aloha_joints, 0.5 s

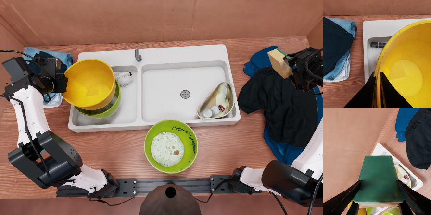R joints -32 86 104 -71 -31 35, 339 -366 369, 72 16 -68, -54 -49 -69, 55. L joints 32 100 86 -44 25 29, 411 422 226, 64 -10 -76, -10 -99 5, 6. Camera 3 19 887, 38 2 -93, -3 -100 -4
[0.558, 1.746, 1.505, -0.761, 0.440, 0.508, 0.06, -0.552, 1.501, 1.820, -1.238, -0.547, 0.603, 0.60]

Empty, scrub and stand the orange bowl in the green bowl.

[0.567, 1.766, 1.434, -0.704, 0.463, 0.526, 0.00, -0.553, 1.501, 1.820, -1.238, -0.547, 0.603, 0.16]
